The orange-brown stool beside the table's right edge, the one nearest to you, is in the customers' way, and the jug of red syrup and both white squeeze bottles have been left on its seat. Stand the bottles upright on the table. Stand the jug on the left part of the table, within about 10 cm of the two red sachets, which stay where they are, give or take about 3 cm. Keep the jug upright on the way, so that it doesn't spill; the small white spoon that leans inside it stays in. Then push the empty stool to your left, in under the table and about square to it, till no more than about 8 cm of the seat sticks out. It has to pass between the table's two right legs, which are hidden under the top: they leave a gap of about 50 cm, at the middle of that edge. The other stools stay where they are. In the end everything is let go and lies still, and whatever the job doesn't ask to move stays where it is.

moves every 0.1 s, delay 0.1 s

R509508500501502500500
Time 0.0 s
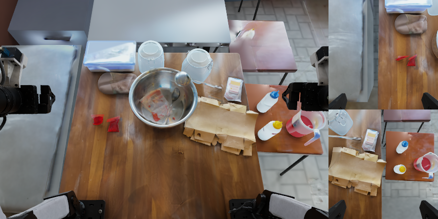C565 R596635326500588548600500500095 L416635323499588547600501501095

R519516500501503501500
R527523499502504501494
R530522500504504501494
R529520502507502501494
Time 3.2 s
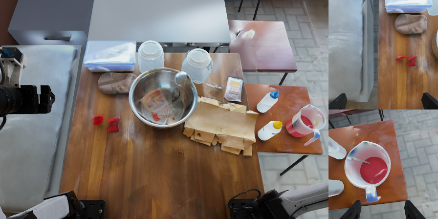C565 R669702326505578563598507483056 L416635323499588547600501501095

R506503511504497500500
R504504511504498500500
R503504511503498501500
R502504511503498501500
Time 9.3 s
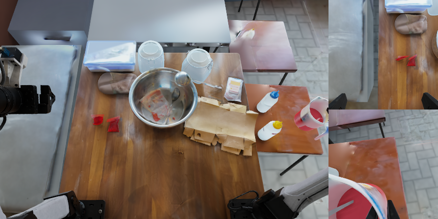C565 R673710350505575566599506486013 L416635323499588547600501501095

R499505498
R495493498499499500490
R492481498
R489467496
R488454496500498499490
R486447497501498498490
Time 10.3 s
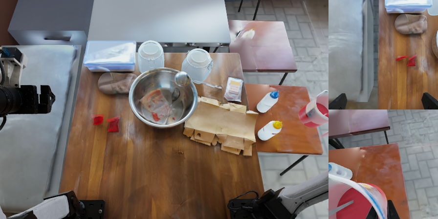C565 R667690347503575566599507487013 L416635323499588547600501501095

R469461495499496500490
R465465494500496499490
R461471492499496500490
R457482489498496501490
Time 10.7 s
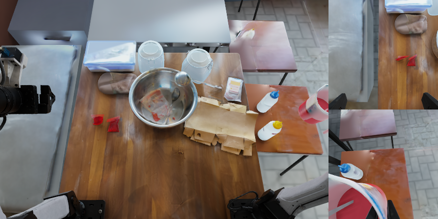C565 R656675347502574567600505493013 L416635323499588547600501501095

R454491487497496502490
R454499486497496502490
R454502486497496502490
R456504488497496501490
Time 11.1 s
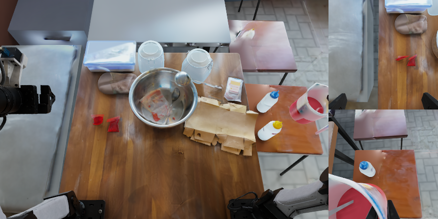C565 R643672344497574567600506498013 L416635323499588547600501501095

R457504489498496500490
R458505489498496500490
R460506488498496499490
R462506489498496498490
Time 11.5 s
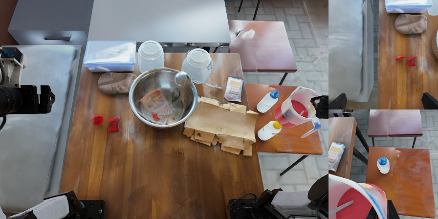C565 R627671341491574567600508505013 L416635323499588547600501501095

R462507489498495498490
R463507490497495498490
R464508490497495498490
R464509489497495498490
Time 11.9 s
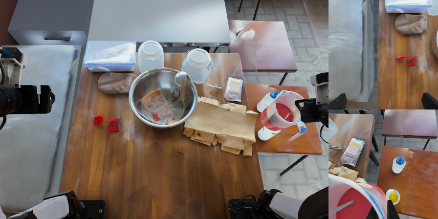C565 R613670338485573567599507514013 L416635323499588547600501501095

R463510487496494498490
R463511487496494498490
R464511488496493498490
R464511488496493498490
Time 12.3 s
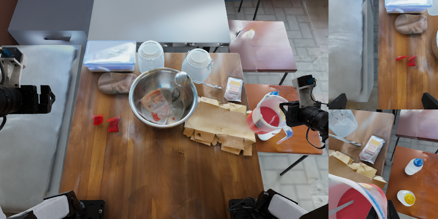C565 R598670335478573565597507525013 L416635323499588547600501501095

R465511488496493498490
R465511488496493497490
R465512488496492497490
R466512488497492497490
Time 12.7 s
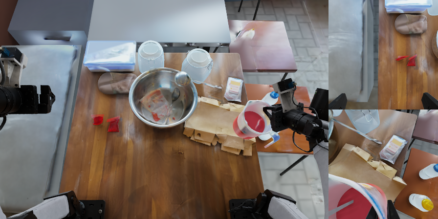C565 R583670332470573561592507537013 L416635323499588547600501501095

R467512489497492497490
R467511490497492497490
R467510491497492496490
R467510492498492496490
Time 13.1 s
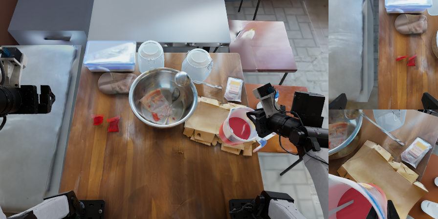C565 R569670328461573556586508551013 L416635323499588547600501501095

R467511492498492496490
R468511493498493496490
R468510494499493496490
R468508496500493496490
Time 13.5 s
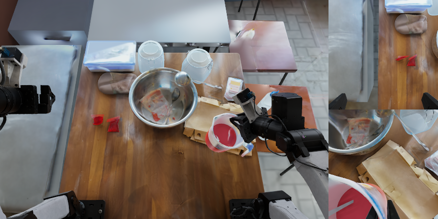C565 R555671322453574547577509563013 L416635323499588547600501501095

R467508498501494496490
R466507500502494496490
R465507503503495496490
R465506506503495497490
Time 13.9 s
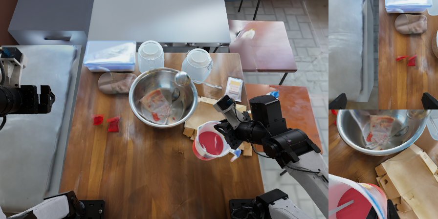C565 R542672317447576539568510573013 L416635323499588547600501501095

R463504508504496497490
R461500511505497498490
R459496513506497498490
R457491517508498500490
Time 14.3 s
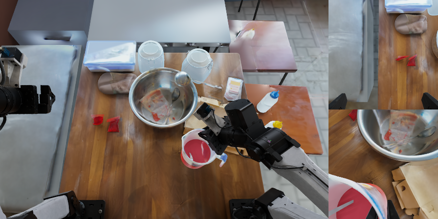C565 R528675312445578529558511581013 L416635323499588547600501501095

R455490519509498501490
R454491519509499501490
R453492519508499501490
R453493520508500501490
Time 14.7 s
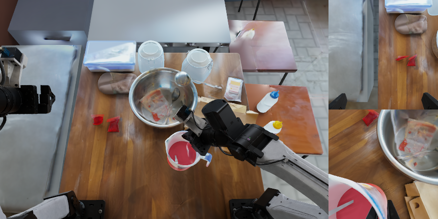C565 R516675312443578525552511585013 L416635323499588547600501501095

R452492521508501501490
R451492522508501501490
R450492522508501502490
R450493523508502502490
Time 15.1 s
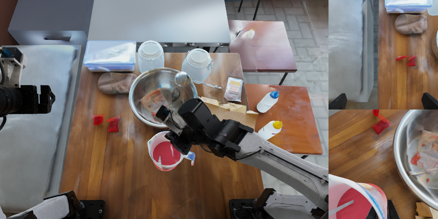C565 R502675312442579522548511587013 L416635323499588547600501501095

R450494523508502502490
R450494524508503502490
R450494525508503502490
R450494526508503502490
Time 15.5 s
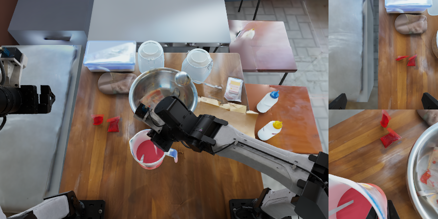C565 R487675314442579520545511589013 L416635323499588547600501501095

R450495527508503502490
R451497526508503502490
R452499524507503501490
R453501523507504500490
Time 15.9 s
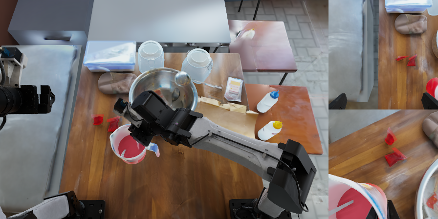C565 R472674318439577520543510590013 L416635323499588547600501501095

R454501522506504499490
R454502522506504499490
R456503522506504499490
R457507522506504499490
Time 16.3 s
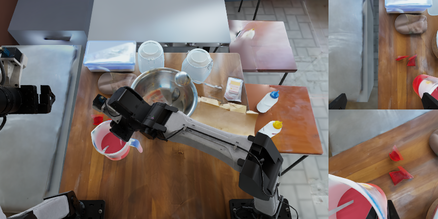C565 R457674321439577520542510590013 L416635323499588547600501501095

R459511521506504499490
R462516520505504499490
R468519518505505498490
R477517516505505498490
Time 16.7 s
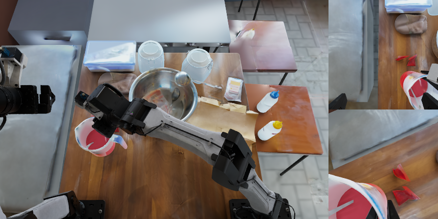C565 R444678325439577519541510591013 L416635323499588547600501501095

R483517515506505498490
R487515515506505499490
R487513515507505500490
R486512516507505501490
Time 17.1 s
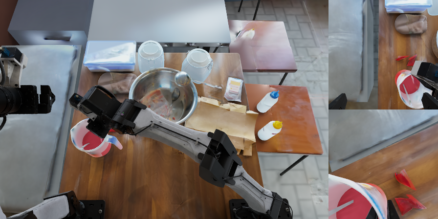C565 R442683325441578519542510590013 L416635323499588547600501501095

R487509515507504501490
R488508515507504502490
R490508514507504502490
R490508513507504502490
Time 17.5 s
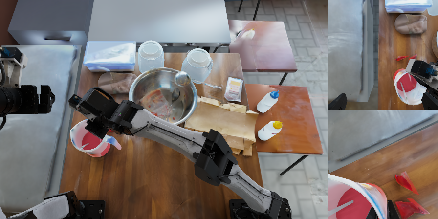C565 R440685326441578519542510590013 L416635323499588547600501501095

R490510513507504502490
R490511513507504502490
R491511513507504501490
R492510513507504501490
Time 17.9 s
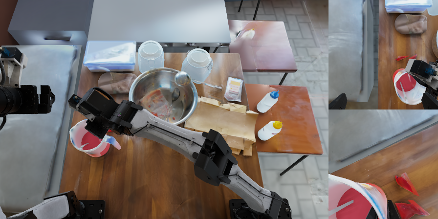C565 R440685326440578519542510590013 L416635323499588547600501501095

R492511513507504501490
R492509513507504501490
R492509513507504501490
R494508512506504501490
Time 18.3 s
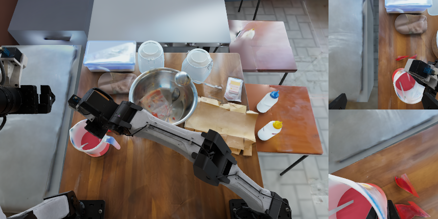C565 R439687326441578521543508590013 L416635323499588547600501501095

R496503509505503501490
R497502507504502501490
R499503505
R501504502
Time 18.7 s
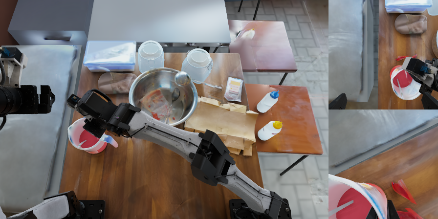C565 R437686329439575526545506589013 L416635323499588547600501501095

R502505501
R502505500
R502505500
R502505500
R502505500
R502505500
R502505500
R502505499
R502504499
R502504499
R502505499
R502505499
R502504499
R502504499500500499528
R502504499500500499528
R502504499499500498522
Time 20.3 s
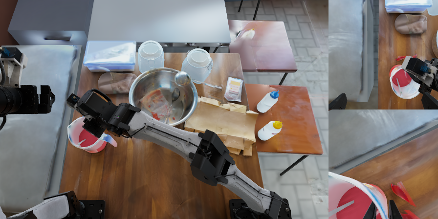C565 R437687329438574526545506589039 L416635323499588547600501501095

R504502498
R504501498
R504501498
R510492495
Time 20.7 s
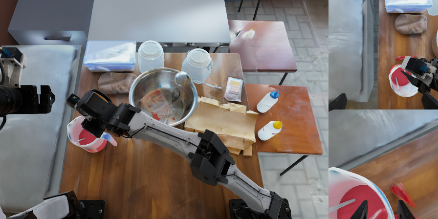C565 R437687329439575526545506589039 L416635323499588547600501501095

R516482493
R522469491
R527455489
R532449488
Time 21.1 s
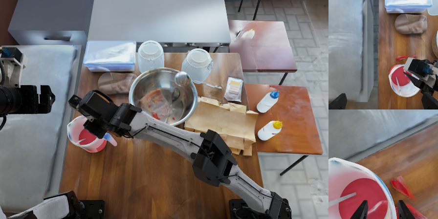C565 R442683326442577525545506589039 L416635323499588547600501501095

R534448489
R540457491501499501500
R545467494
R549479498501499499507
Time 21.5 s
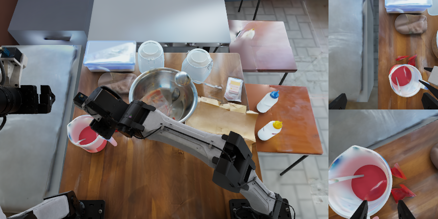C565 R454673323443578524544504590041 L416635323499588547600501501095

R548485500501498500507
R545486501502498501507
R544486500502497502500
R543485500502497503505
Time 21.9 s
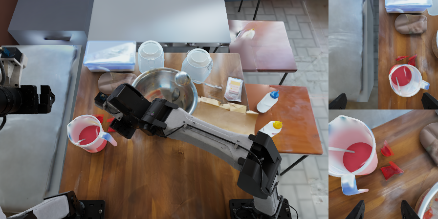C565 R468674323446581524544503590049 L416635323499588547600501501095

R542485500502497503500
R542486500502498503505
R542488499502498503500
R543489498501498502505
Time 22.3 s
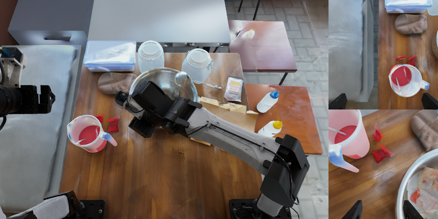C565 R483673324447582524544502590055 L416635323499588547600501501095

R544490498501498502500
R544491498501498501505
R545494496
R545495495500499500505
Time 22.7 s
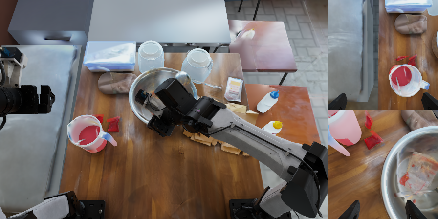C565 R497672325448582525545501589061 L416635323499588547600501501095

R547497493
R547498493499500499505
R547499492499500499500
R546500492499501499505
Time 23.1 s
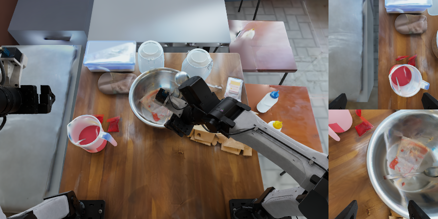C565 R511672326450583527547500588067 L416635323499588547600501501095

R547501491498501499500
R547502490498501498506
R547502490498502498500
R546503489497502498505
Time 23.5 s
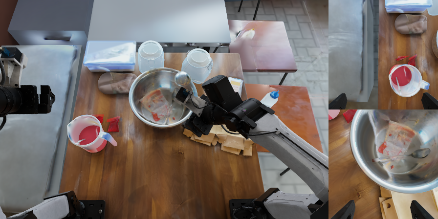C565 R526672327454584529552499586073 L416635323499588547600501501095

R546503488497503499500
R545504488497504499505
R545505487497504499500
R544505488496505499505
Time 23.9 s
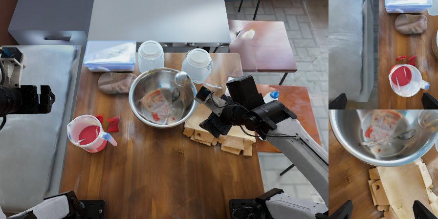C565 R542673327458585532558498581079 L416635323499588547600501501095

R543506488496506499500
R542507487496506500500
R542508486496507500500
R542508486496508500505
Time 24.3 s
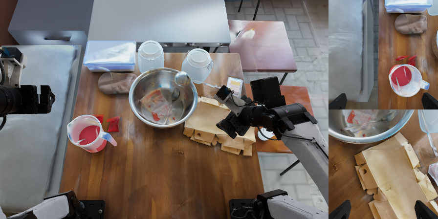C565 R557674327464587535567498574082 L416635323499588547600501501095

R540509487497508500505
R539510487497509501505
R538511487497510501500
R538511488497510502500
